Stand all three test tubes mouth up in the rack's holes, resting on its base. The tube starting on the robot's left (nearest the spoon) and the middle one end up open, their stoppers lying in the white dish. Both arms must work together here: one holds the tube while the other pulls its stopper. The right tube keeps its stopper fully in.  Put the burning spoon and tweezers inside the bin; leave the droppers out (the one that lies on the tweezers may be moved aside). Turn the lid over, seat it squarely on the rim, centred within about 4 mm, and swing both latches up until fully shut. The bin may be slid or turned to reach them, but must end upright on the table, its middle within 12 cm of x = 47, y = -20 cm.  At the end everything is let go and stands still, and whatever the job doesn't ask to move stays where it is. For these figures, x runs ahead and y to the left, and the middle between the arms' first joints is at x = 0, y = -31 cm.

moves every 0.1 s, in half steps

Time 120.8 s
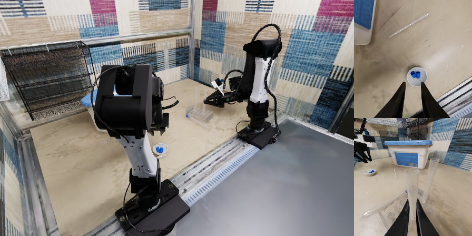C533 R540616476401515494494501600013 L483614403500596529600501499031

R502502502 L500432465494500499500
R502502502 L501462470492500501500
L502478476494498501500
L502482486
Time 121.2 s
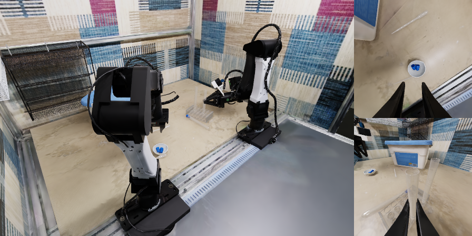C533 R540616475401515494494500600013 L483610399500597525600501499034

L501482494
L498480500
L498480502
L500482502
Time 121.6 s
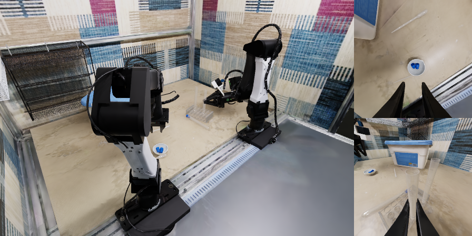C533 R540616475401515494494500600013 L483609399500597525600501499034

L500488502
L498496500
hold
hold
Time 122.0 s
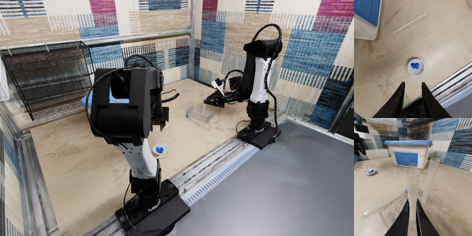C533 R540616476401515494494500600013 L483608399499597526600501500034

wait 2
R500502502498502500516
R500502502500502500516
R500502502500500500513
R499496496
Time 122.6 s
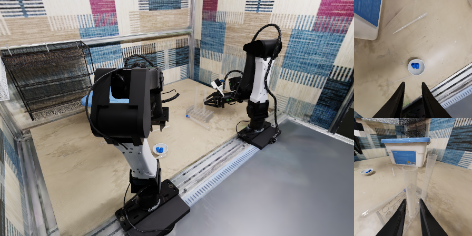C533 R540617477402517497497502600027 L483608399499597526600501500034

R497492493504496503500
R497492493504496503500
R515488496504496503500
R533484497504496503500
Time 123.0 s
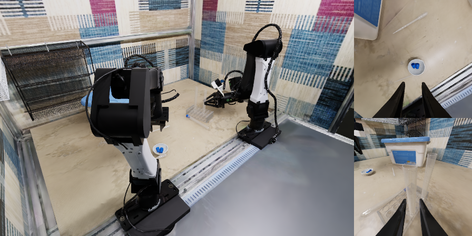C533 R541617477402518498498502600027 L483608399499597526600501500034

R552480495504498503500
R557478487502496500500
R542484458495504491500
R526488431491514484500
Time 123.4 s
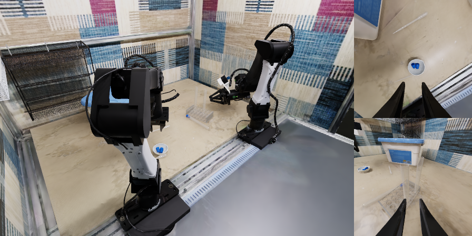C533 R549613478402520504503496600027 L483608399499597526600501500034

R517484401491536468500
R513488397488556453500
R508496404476576439500
R514528419451590431500
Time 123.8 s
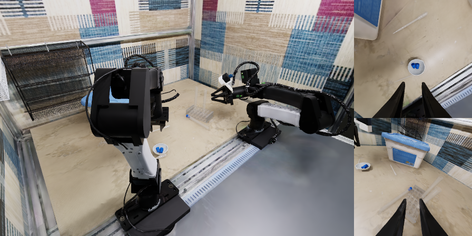C533 R546603458406531517511479597027 L483608399499597526600501500034

R532560465438594437500
R528558493447606420500
R511528504462610412500
R480520525459606406500
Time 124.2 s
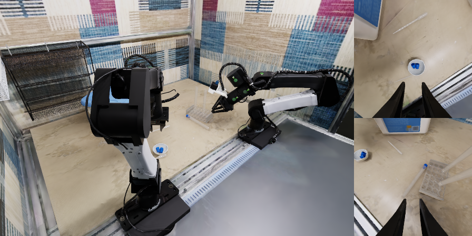C533 R546615447437576518529501596027 L483608399499596526600501500034

R450520546457600407500
R441528563454592423500
R441528537444570436500
R446518507444548450500
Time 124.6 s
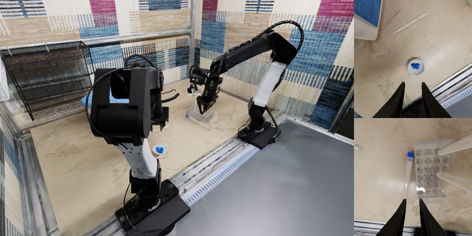C533 R535622455489599513567498574027 L483607399499596526600501500034

R459522489443534454500
R485514479456522462500
R499506480465516470500
R512496480477510480500
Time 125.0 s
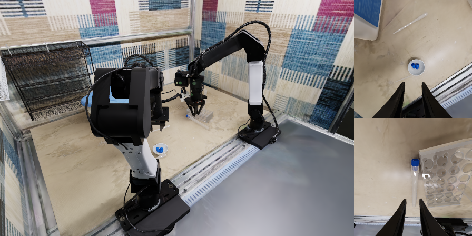C533 R528626456506600493576500565027 L483607399499596526600501500034

R515492484486506487500
R514490488493502493500
R512490492495500493500
R509492493497500495500
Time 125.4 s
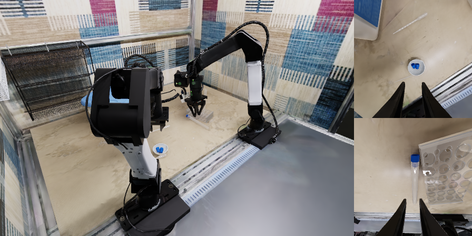C533 R529626454509599489577500563027 L483607399499596526600501500034

R507490495
R505492497
R502494498
hold
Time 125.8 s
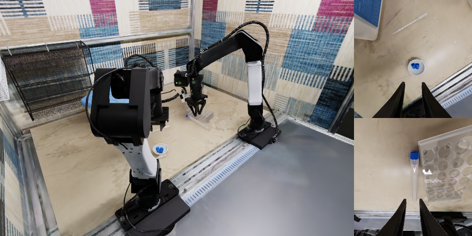C533 R530625454510599488577500563027 L483607399499596526600501500034

hold
hold
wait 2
R498518500496500497500
R498536500493498495500
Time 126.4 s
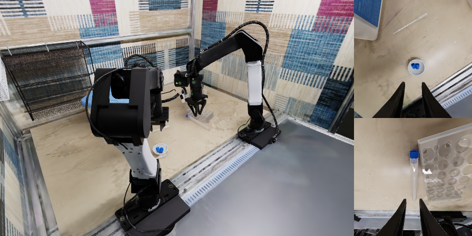C533 R530625454511599487577499563027 L483607399499596526600501500034

R498554500493498495500
R496566501494498497500
R496560501
R500556500
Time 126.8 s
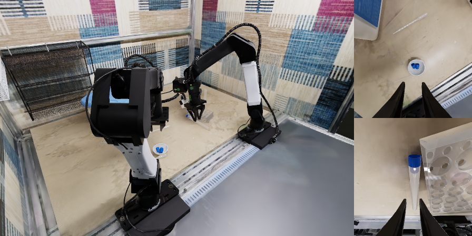C533 R530633454514598484578499563027 L483607399499596526600501500034

R500538500
R500524502
R500516500
R504514499
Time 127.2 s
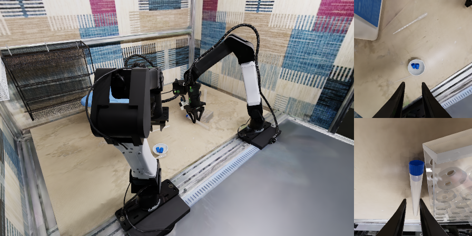C533 R529635454513598485578500563027 L483607399499596526600501500034

R506514499
R507514497
R507512497
R504508499
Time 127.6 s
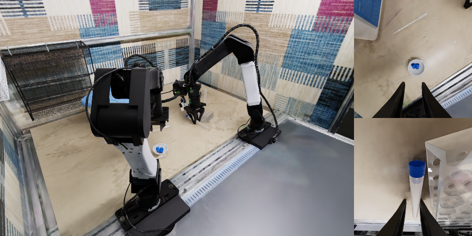C533 R529637454513598484577500563027 L483607399499596526600501500034

R504504501500500498479
R502502500500500498479
R500502500500500498490
R500502500500500500494
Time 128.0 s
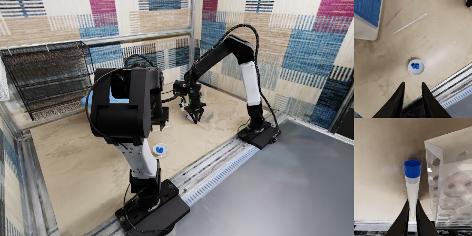C533 R530637454513598484577500563014 L483607399499596526600501500034

R500502500500500500494
R500502500500500500494
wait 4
R500482500
R500462500
R500436500501496504490
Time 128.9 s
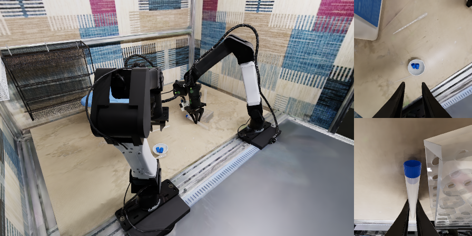C533 R530636454514598484577499564013 L483608399499596526600501500034

R498410500505494509490
R496378499513480531490
R494354499522468550490
R498342500533456570490
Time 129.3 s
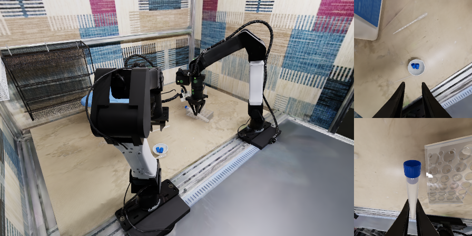C533 R529621454499599490571508570013 L483608399499596526600501500034

R505346497539446582490
R507372507542444588490
R499392518543444594490
R496412526541446602490
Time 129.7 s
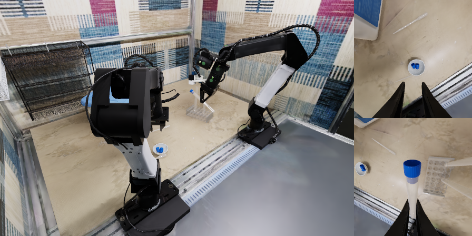C533 R535605454460592502546518587013 L483608399499596526600501500034

R491418529540444608490
R488412524541440615490
R483400517545434619490
R480398509547432616490
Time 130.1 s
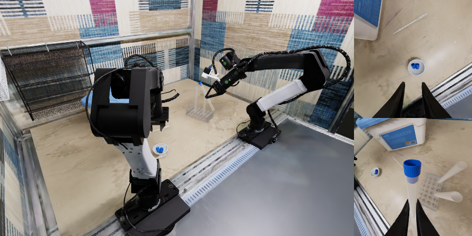C533 R540601460423563503522523595013 L483608399499596526600501500034

R482396497548432610490
R480414488545440591490
R482432485542448574490
R482462487538460553490
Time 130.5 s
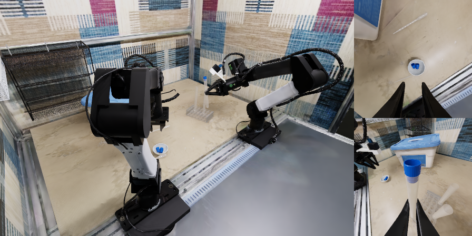C533 R538597462406531491495515599013 L483608399499596526600501500034

R483484491534470540490
R482506497530480527490
R481520503529484521490
R481518507528488517490
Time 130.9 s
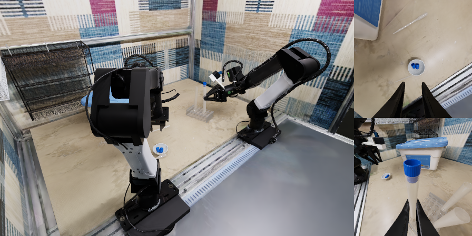C533 R537606461405525484487512598013 L483608399499596526600501500034

R481512507526490515490
R485490506526492515490
R489474506526494515490
R493476505518498511490
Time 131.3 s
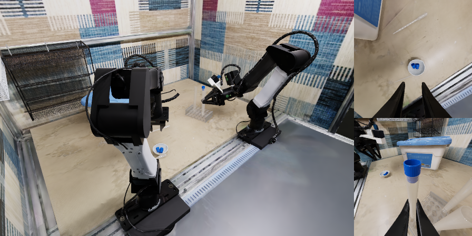C533 R535609461404524482484507598013 L483608399499596526600501500034

R493478503515498509490
R493480503513498508490
R493480503511498508490
R495482503509498506490
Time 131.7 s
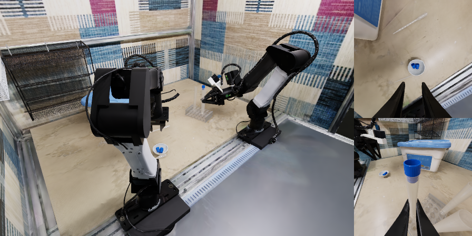C533 R535608462404522483483502599013 L483608399499596526600501500034

R498486502505500505490
R498490500
R498494500
hold
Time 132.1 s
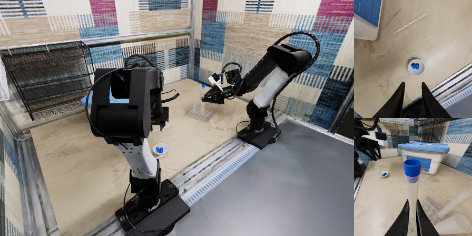C533 R534606462404521483483499598013 L483608399499596526600501500034

hold
hold
hold
hold
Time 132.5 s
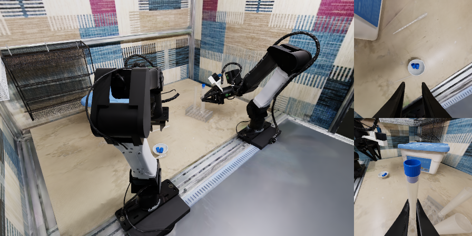C533 R534606462404521483483500599013 L483608399499596526600501500034

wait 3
R498502502
R496504501
R495504503
R497502504
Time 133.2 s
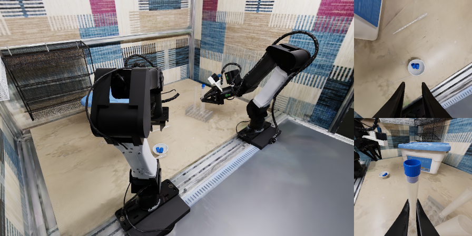C533 R534606462404521482482501598013 L483608399499596526600501500034

R497502504
R499506504
R499510504
R499514504
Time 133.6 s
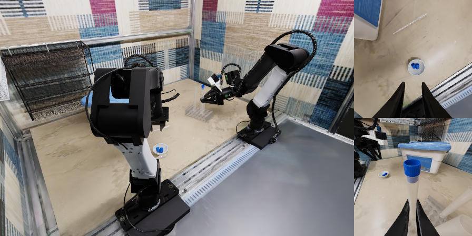C533 R534607462404521482482501598013 L483608399499596526600501500034

R499514504
R499514504
R499516504
R499516504
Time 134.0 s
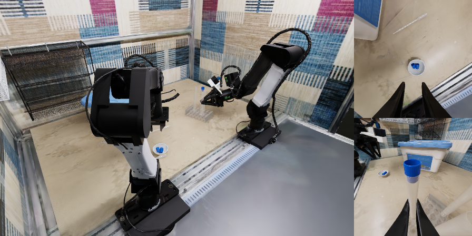C533 R534610461404521482482501598013 L483608399499596526600501500034

R499518504
R499520504
R499520504
R499520506
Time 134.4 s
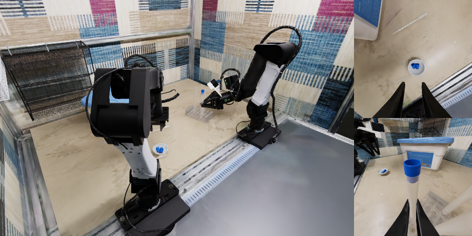C533 R534614461404521482482503598013 L483608399499596526600501500034

R497516506
R497512506506500501490
R497506506506500503490
R499502506
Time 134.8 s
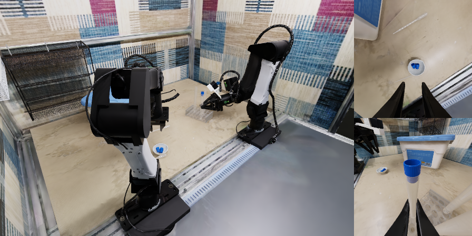C533 R534616461404521482482502598013 L483608399499596526600501500034

R499500504
hold
hold
hold
R500502502502502498515
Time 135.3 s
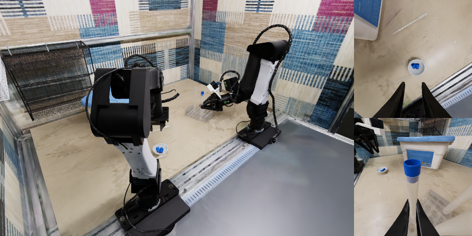C533 R534616462404521482482501598014 L483608399499596526600501500034

R500500502502502498515
R500502502502502498513
hold
hold
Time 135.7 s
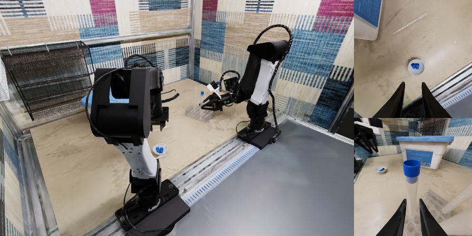C533 R534616462404521483483500599027 L483608399499596526600501500034

hold
R516498501
R530494505
R548488506
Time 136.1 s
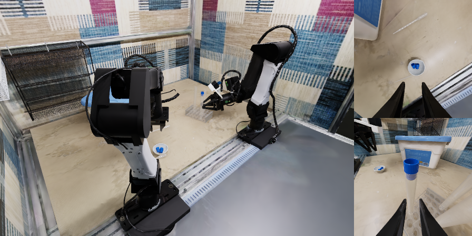C533 R536616463403522486485498599027 L483608399499596526600501500034

R560484504494496501500
R551466497491498503505
R541454485487502506505
R531436473485508508509
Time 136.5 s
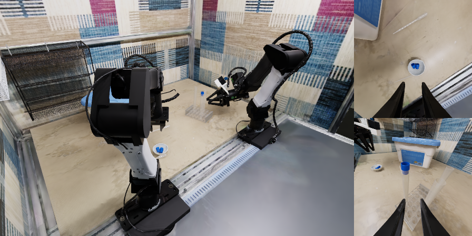C533 R544610467403523493491493599032 L483608399499596526600501500034

R526422478484514509507
R521434485480514509506
R514452488474512508500
R506478491471504505500
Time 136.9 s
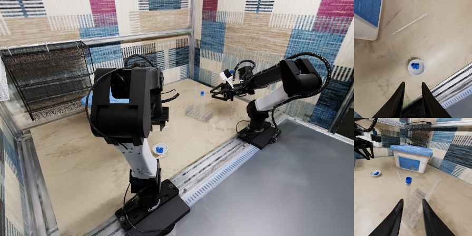C533 R547600465402519501499490599039 L483608399499596526600501500034

R503488492477502504500
R501492494483500503500
R501490496487498504500
R501492496489498502500
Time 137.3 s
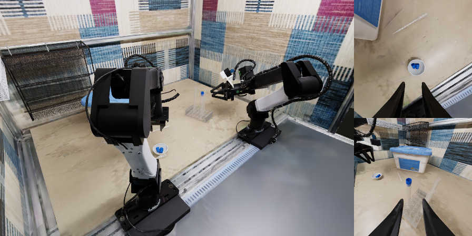C533 R547599465402519501501495600039 L483608399499596526600501500034

R501494496489498502500
R500492498493498503500
R500492500
R500492500
